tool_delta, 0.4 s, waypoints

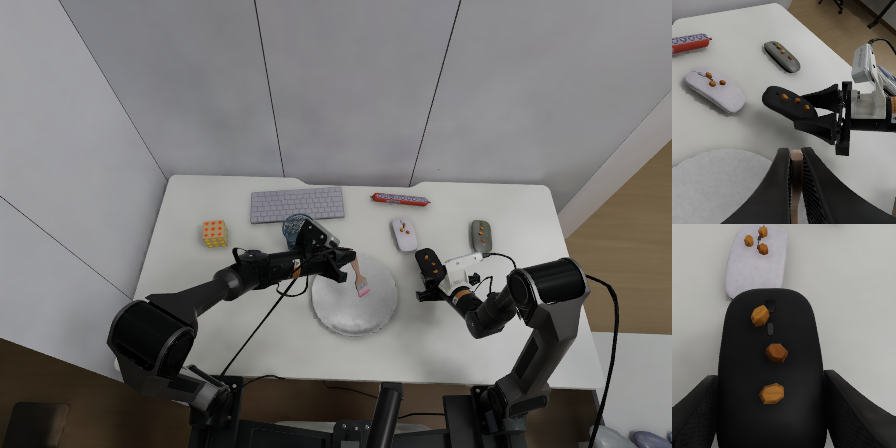R 261 968 415, -25 61 75, 95 1 31, 56. L 33 809 392, 84 42 35, 53 -45 -72, 5. Camera 1029, 0 86 50, 100 0 0

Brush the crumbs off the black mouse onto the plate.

R497446492520499483459 L500500500500500500495
